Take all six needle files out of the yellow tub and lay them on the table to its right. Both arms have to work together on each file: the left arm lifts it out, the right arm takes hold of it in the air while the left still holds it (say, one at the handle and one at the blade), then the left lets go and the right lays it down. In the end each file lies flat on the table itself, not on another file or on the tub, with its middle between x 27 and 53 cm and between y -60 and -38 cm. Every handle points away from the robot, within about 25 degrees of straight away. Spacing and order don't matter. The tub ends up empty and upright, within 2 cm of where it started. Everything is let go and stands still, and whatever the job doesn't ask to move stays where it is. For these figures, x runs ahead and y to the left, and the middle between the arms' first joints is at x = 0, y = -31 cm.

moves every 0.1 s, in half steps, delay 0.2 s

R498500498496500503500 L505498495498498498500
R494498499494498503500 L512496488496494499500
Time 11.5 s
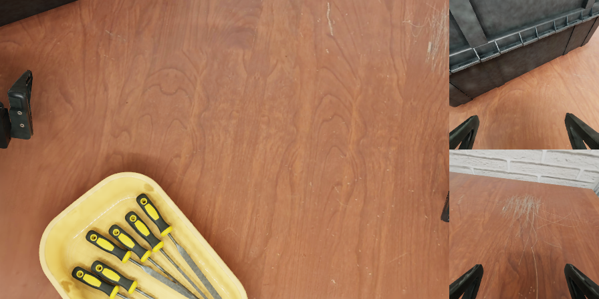C574 R582671297511544589599493492093 L428672328509545589599505487093

R485494497487496508460 L525488471487486494460
R477484498482496513460 L539480456480480491460
R467474498477494518467 L544476443474472489460
R456480492470492524488 L541482436467464488460
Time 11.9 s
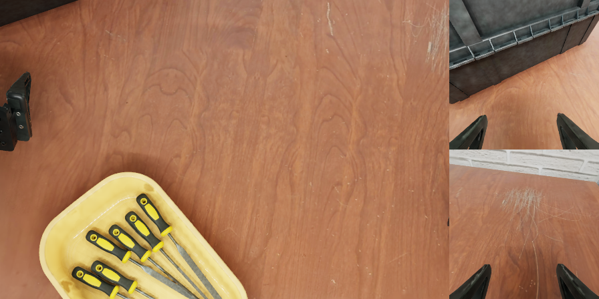C574 R581672296510550586600494492054 L433670325508548587599504489054

R459496485468492524494 L524492445468464492465
R451506476462492525500 L519498440466460492484
R444506472458492528500 L518500434462456493500
R447498475466492525500 L517496440468462494500
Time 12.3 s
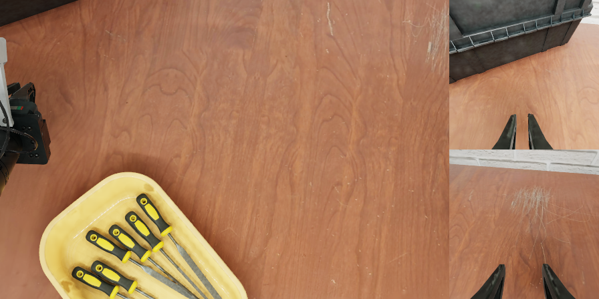C574 R577668296502560580600502495042 L442665318502558582600497499011

R444488474466494525500 L519490436468460494500
R440488470462494527500 L517494428466456494500
R444486474468494524500 L515496436471462495500
R442486472464494525500 L518504432469460496500
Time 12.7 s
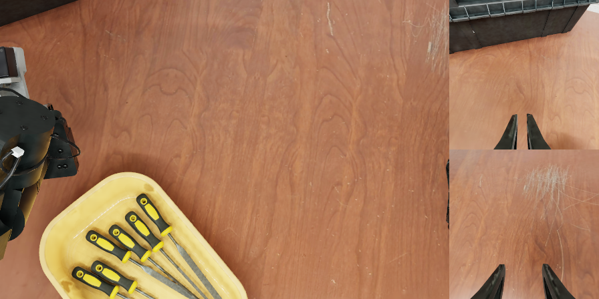C574 R569667294493573568599512498042 L450663309496569572599492514011

R439494466458492526500 L515512426465456498500
R446496469464494523500 L512510435470462501500
R443496468462494525500 L518504432469462499500
R440496462458494526500 L515504426467458500500
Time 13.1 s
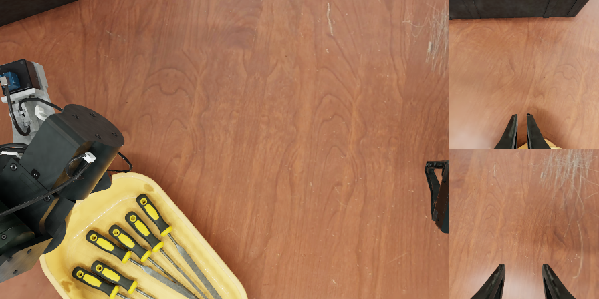C574 R561664293483580557598522499042 L459663301491579561596490528011

R446494469462494523500 L512502435474464501500
R441490468462494525500 L517504428469464499500
R438490462458492528500 L518506421465462498500
R445490465464494525500 L518504432469468499500
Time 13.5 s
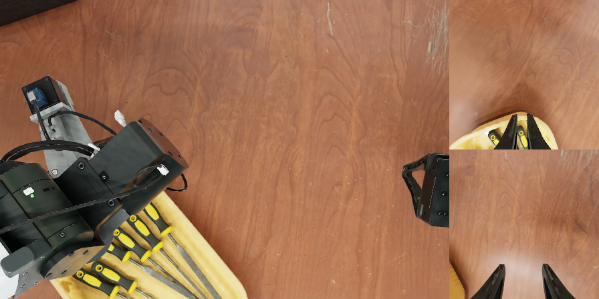C574 R555663290474586543595531497042 L465663294486586550590489543011

R441486466460492526500 L523504425467466498500
R438486461456492528500 L522504419465464498500
R445486467464494523500 L516502432470470501500
R446486463460494526500 L510514435472472503500
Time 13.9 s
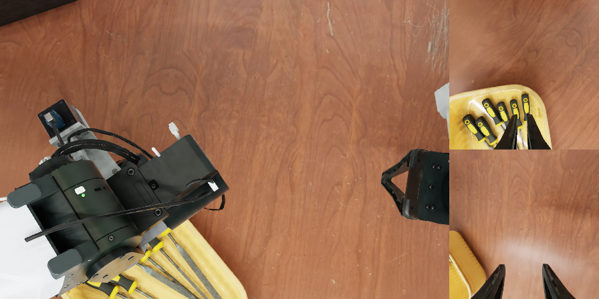C574 R547661288463589528591540494042 L474663286486592536582491556011

R450486460458492526500 L501524441472474505500
R456486469464494523500 L499524451477480506500
R464490468469494520500 L495526462483486507500
R470488467473496517500 L489524474489490508500
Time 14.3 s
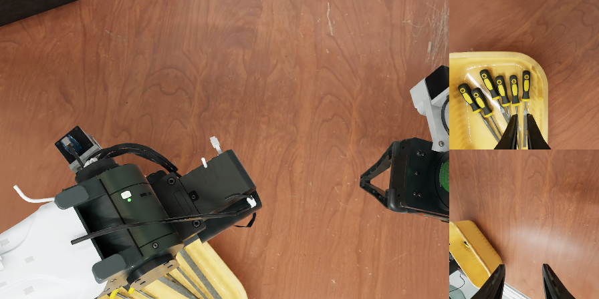C574 R541660287454588513587548490042 L478666279486596524575495565011

R473488474478496514500 L486526478491494508500
R474488480480496514500 L484530481492496510500
R476490482482496511500 L482530481492496510500
R479490484484496511500 L485526482494498509500
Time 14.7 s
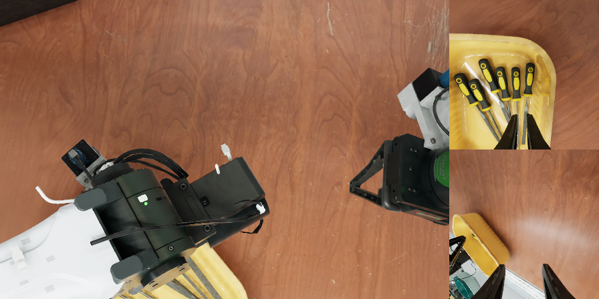C574 R539659284449586505585551487042 L479669277486597521573495568011

R481490483487496508500 L485520482494498509500
R481490483488496510500 L485520484494498509500
R481490483486496511500 L483522485494498511500
R481490485486496511500 L481522485494498511500
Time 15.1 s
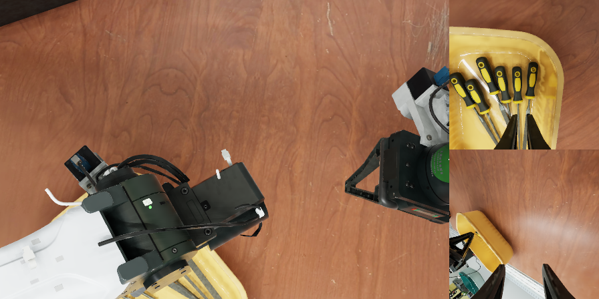C574 R538659284447585502584553485042 L480672277487597521573495569011

R483492487487496508500 L481516485494498511500
R485492486491496508500 L481510485494500511500
R487492486493496505500 L481506485494500511500
R488492488493496505500 L479508484494500511500
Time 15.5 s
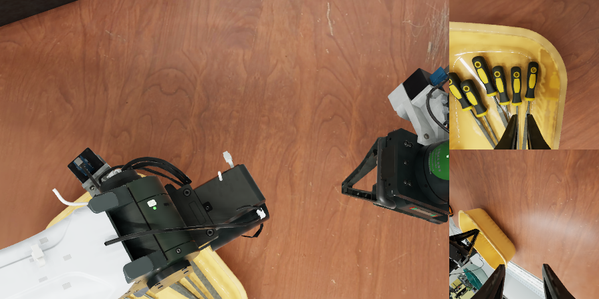C574 R537659284446584500583554484042 L480674277487597521572495569011

R488492488493496505500 L479508484494500511500
R490494490495498505500 L479506484494500511500
R494496491 L481504487494500509500
R497498494 L486500490495500507500
